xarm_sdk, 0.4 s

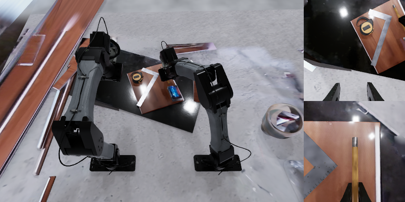R 473 -20 32, 46 15 -87, 33 -94 2, 11. L 318 212 236, 40 -6 -91, -13 -99 1, 41. Camera -165 38 874, 49 2 -87, 0 -100 -2
right.set_servo_cartesian([472.7, -20.4, 31.5, 178.9, -29.0, 20.0])
right.set_gripper_position(102)
left.set_servo_cartesian([318.5, 211.7, 236.0, 179.1, -23.8, -7.0])
left.set_gripper_position(376)

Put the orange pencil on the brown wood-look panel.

right.set_servo_cartesian([483.5, -21.4, 62.4, 179.4, -32.9, 19.3])
right.set_gripper_position(224)
left.set_servo_cartesian([318.6, 211.5, 236.3, 179.2, -23.8, -7.0])
left.set_gripper_position(388)
